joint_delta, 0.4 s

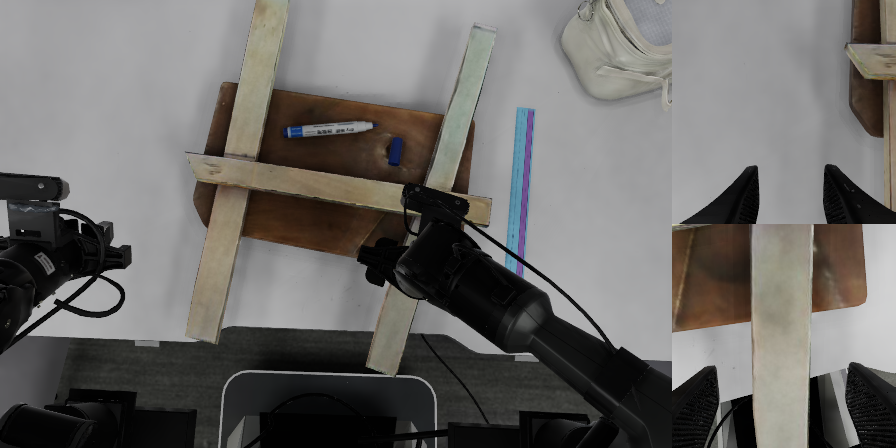R joints 49 94 -58 -6 59 68, 207 -102 128, 10 -3 -99, -28 -96 0, 65. L joints -10 55 -38 6 46 -11, 233 279 199, 50 -2 -87, -3 -100 1, 34. Camera 102 -9 859, 22 1 -98, 4 -100 0

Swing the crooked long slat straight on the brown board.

R500500500500500500501 L499491499517497483501
